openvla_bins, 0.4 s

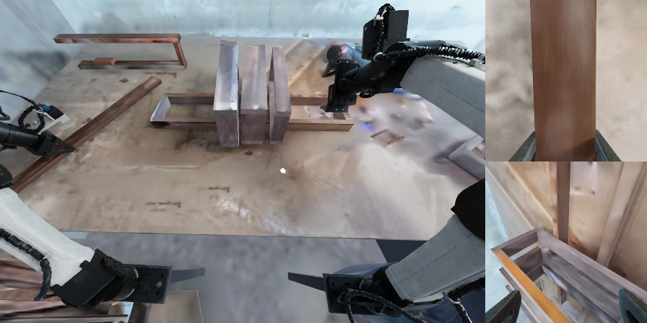R 253 -214 531, -18 -17 97, 1 98 18, 88. L -610 -54 597, 18 15 97, 87 43 -23, 46. Camera 550, -1 -51 -86

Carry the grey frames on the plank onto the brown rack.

128 128 128 128 128 128 240 124 136 131 127 128 124 0
